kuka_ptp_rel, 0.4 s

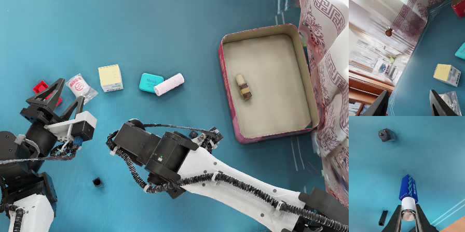R joints 57 96 72 -65 3 114, 169 19 110, 5 0 -100, -83 -55 -4, 19. L joints 19 72 15 44 48 64, 329 212 169, 86 -49 -15, -40 -45 -80, 57. Camera 60 19 1058, 23 -1 -97, -6 -100 0

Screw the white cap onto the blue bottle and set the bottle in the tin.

R: PTP_REL {A1 -21.27, A2 -11.03, A3 -1.55, A4 5.47, A5 -12.67, A6 -47.65}
R: GRIP(5.6)
L: PTP_REL {A1 -19.56, A2 2.54, A3 -2.46, A4 11.13, A5 -3.23, A6 -19.96}
L: GRIP(57.0)
